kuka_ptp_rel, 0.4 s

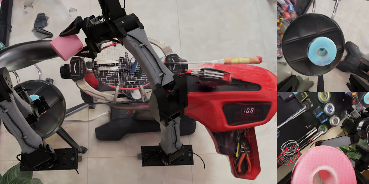R joints 28 120 114 -50 -62 69, 364 129 1183, -18 91 -37, -46 -41 -79, 78. L joints 28 141 26 51 1 -3, 246 360 747, 39 18 -90, 49 -87 3, 92. Camera -3 2 1932, 26 -12 -96, -3 -99 11

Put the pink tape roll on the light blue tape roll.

R: GRIP(62.7)
L: PTP_REL {A1 8.46, A2 -31.04, A3 -11.74, A4 -7.39, A5 23.82, A6 -5.42}
L: GRIP(92.0)
